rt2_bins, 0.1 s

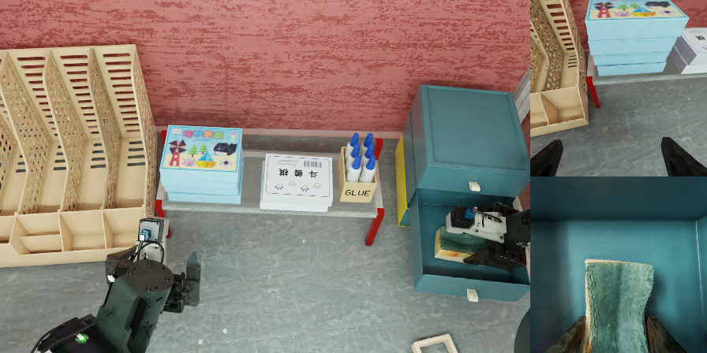R 420 -404 99, 18 43 -89, 98 -14 13, 54. L 338 137 187, 87 -8 -49, -10 -100 -1, 93. Camera -22 -14 925, 58 -1 -82, 2 -100 2

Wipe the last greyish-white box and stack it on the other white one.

0 127 127 144 129 122 124 70 126 134 129 127 127 128 0
